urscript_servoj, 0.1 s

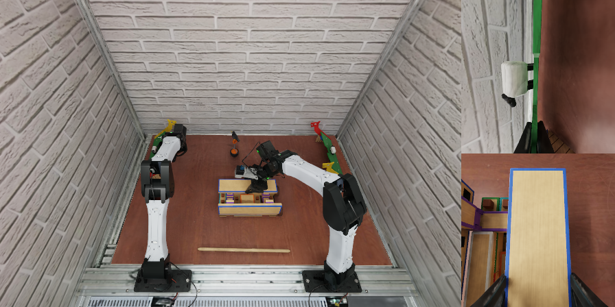R joints 30 113 88 -45 -29 -56, 350 -11 110, 1 57 -82, 100 1 1, 63. L joints -1 142 123 -57 -49 9, 526 426 83, 16 75 -64, 2 -65 -76, 4. Camera -118 65 903, 63 0 -78, 0 -100 0
servoj([0.5182, 1.9789, 1.5431, -0.7808, -0.5083, -0.9761]) # right
rq_move(82) # right
servoj([-0.0163, 2.4847, 2.1494, -0.9905, -0.8596, 0.1567]) # left
rq_move(244) # left

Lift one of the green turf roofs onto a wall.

servoj([0.5169, 1.9943, 1.5385, -0.7852, -0.5061, -0.9785]) # right
rq_move(193) # right
rq_move(255) # left
